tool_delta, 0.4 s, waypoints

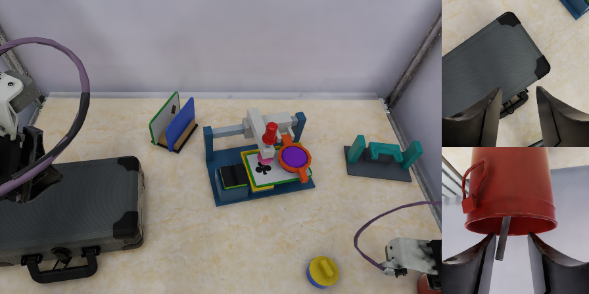R 483 591 152, 41 91 -5, 17 -2 99, 34. L -261 397 258, 32 64 70, 90 1 -43, 38. Camera 719, 1 79 61, 100 -2 0

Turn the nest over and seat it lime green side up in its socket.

R519496413479531507510 L513573606471502521517
